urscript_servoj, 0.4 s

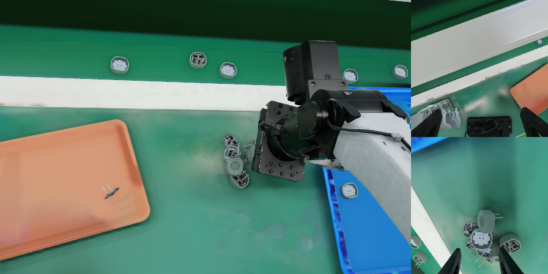R joints 21 96 61 -46 2 104, 301 -196 50, 17 4 -99, -98 -11 -17, 46. L joints 22 62 90 -92 11 20, 189 353 302, 47 -1 -88, 0 -100 1, 94. Camera 0 1 705, 40 -15 -90, 25 -93 26
servoj([0.3739, 1.6691, 1.0635, -0.7967, 0.0280, 1.8239]) # right
rq_move(130) # right
servoj([0.3854, 1.0871, 1.5729, -1.6036, 0.1875, 0.3426]) # left
rq_move(0) # left

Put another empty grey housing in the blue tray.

servoj([0.3780, 1.6913, 1.0664, -0.7909, 0.0433, 1.8249]) # right
rq_move(133) # right
